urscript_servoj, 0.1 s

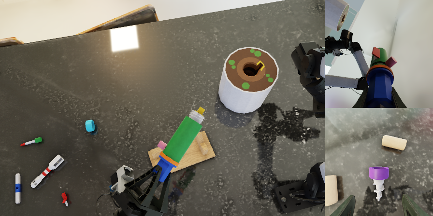R joints -10 96 53 -59 38 109, 204 -490 70, -26 -59 -77, -91 42 -1, 66. L joints -91 67 16 68 -40 -112, 106 34 280, 64 -74 22, 30 50 81, 30. Camera 5 8 844, 39 -2 -92, -24 -97 -8
servoj([-0.1757, 1.6695, 0.9212, -1.0211, 0.6703, 1.9016]) # right
rq_move(73) # right
servoj([-1.5827, 1.1769, 0.2833, 1.1852, -0.7037, -1.9632]) # left
rq_move(173) # left

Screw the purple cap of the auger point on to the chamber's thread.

servoj([-0.1782, 1.6889, 0.9001, -0.9910, 0.6934, 1.9068]) # right
rq_move(255) # left
